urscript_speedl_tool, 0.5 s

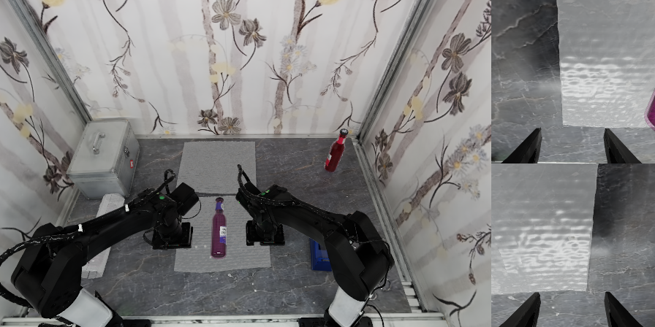R 63 824 353, 1 100 -1, 100 0 2, 63. L -201 821 342, 1 100 -1, 100 -1 5, 62. Camera 891, 1 78 63, 100 -1 0

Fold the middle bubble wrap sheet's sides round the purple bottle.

speedl(in_tool([-0.004, 0.003, 0.104, 0.07, 0.02, 0.01]), a=5) # right
rq_move(88) # right
speedl(in_tool([0.007, 0.015, 0.105, -0.08, 0.00, 0.03]), a=5) # left
rq_move(89) # left
